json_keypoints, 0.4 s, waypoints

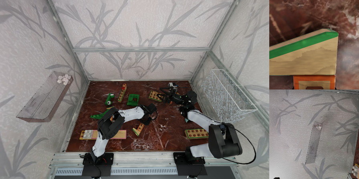R 343 -114 304, 37 92 11, 13 6 -99, 80. L 262 -19 20, 17 -9 -98, -51 -86 -1, 31. Camera -116 56 886, 64 0 -77, -1 -100 -1
{"right": {"points": [298.2, -224.4, 291.7, 336.5, -116.8, 353.8, 349.4, -110.7, 255.1]}, "left": {"points": [241.9, -8.7, 137.4, 249.2, -41.2, 19.3, 275.3, 2.6, 19.9]}}

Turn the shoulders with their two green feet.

{"right": {"points": [298.2, -224.4, 291.6, 336.4, -116.9, 353.7, 349.4, -110.7, 255.2]}, "left": {"points": [242.7, -8.9, 144.6, 244.9, -51.5, 26.7, 281.8, 10.6, 27.1]}}
